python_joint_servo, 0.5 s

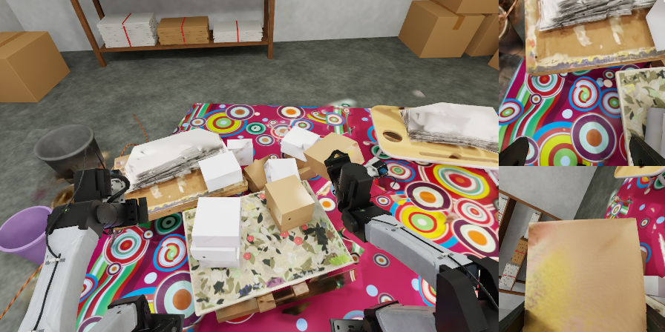R joints 17 75 42 20 25 65, 413 -255 461, 97 -14 -20, -24 -47 -85, 80. L joints 13 55 57 -58 0 0, 243 364 424, 55 13 -82, 22 -98 0, 92. Camera -128 1 1026, 68 3 -73, 3 -100 -2
right.servo_j([0.305, 1.308, 0.734, 0.356, 0.440, 1.143])
right.gripper.move(0.080)
left.servo_j([0.220, 0.965, 1.001, -1.007, -0.001, -0.004])
left.gripper.move(0.092)

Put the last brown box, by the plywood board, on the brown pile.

right.servo_j([0.647, 1.253, 0.644, 0.463, 0.829, 1.435])
right.gripper.move(0.078)
